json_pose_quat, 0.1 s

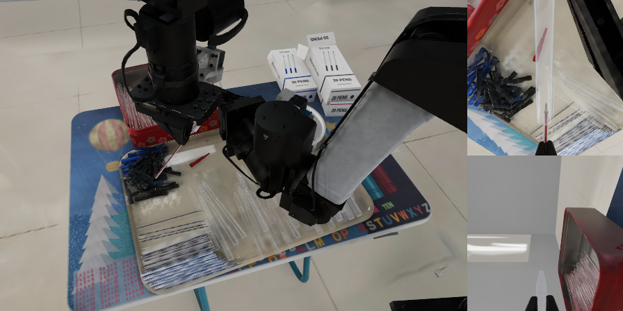R 361 17 114, 93 36 -4, -2 -4 -100, 9. L 260 82 127, 1 0 -100, -48 -88 -1, 2. Camera -72 42 491, 63 -7 -78, -7 -100 4
{"right": {"position": [0.361, 0.017, 0.114], "rotation": [0.567, -0.599, 0.399, -0.401], "gripper": 0.009}, "left": {"position": [0.260, 0.082, 0.127], "rotation": [0.002, -0.968, 0.250, -0.003], "gripper": 0.002}}

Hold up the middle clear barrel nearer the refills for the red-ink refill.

{"right": {"gripper": 0.000}, "left": {"position": [0.266, 0.078, 0.126], "rotation": [0.004, -0.968, 0.251, 0.002], "gripper": 0.000}}
